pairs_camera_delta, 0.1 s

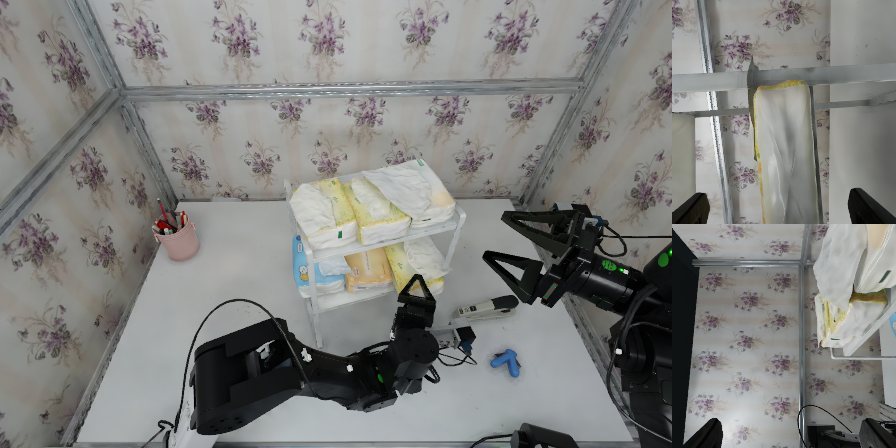R 222 20 474, -83 -41 38, 0 68 73, 78. L 161 140 725, 25 -67 70, -2 72 69, 80. Camera 807, -1 -69 -73

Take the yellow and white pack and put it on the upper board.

R: position x=+1 y=-1 z=+1 rotation rx=-0.1 ry=+0.3 rz=+0.3 grip=+1 | L: position x=+0 y=+2 z=+2 rotation rx=-0.2 ry=-0.5 rz=+0.3 grip=-1
